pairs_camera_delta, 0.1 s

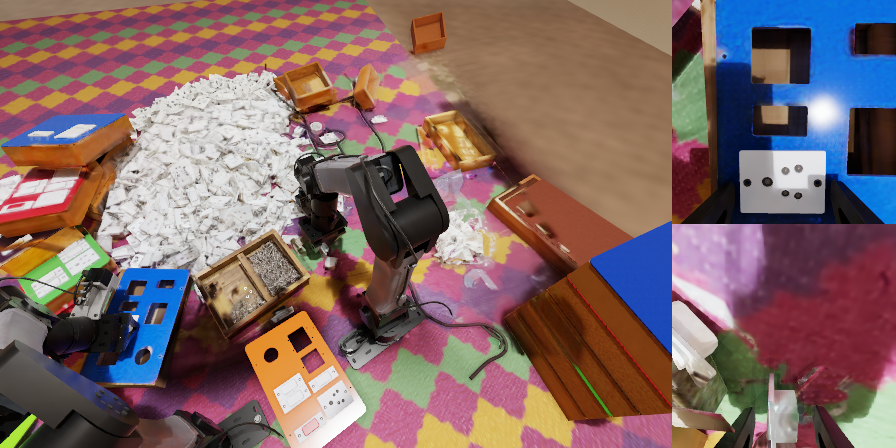R -35 50 798, -7 61 79, 83 -41 39, 43. L -447 212 635, -1 22 98, 100 1 1, 68. Camera 707, 0 -57 -82

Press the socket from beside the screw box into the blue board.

R: position x=+0 y=+0 z=+0 grip=-1 | L: position x=-1 y=-14 z=-12 rotation rx=-0.5 ry=+0.1 rz=-0.1 grip=-1
